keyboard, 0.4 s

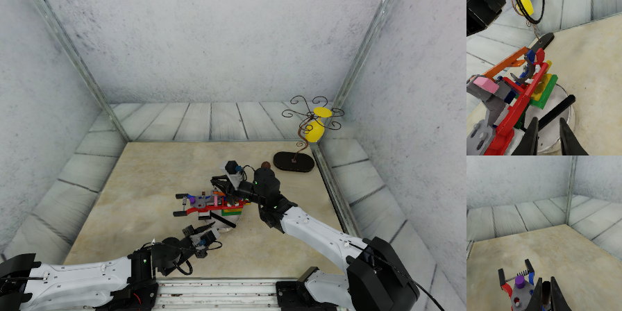R -61 522 345, -91 10 40, 40 0 92, 9. L -65 635 229, 70 27 67, 52 45 -73, 19. Camera 792, 0 75 66, 100 0 0

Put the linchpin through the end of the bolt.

R> x9 L> x1
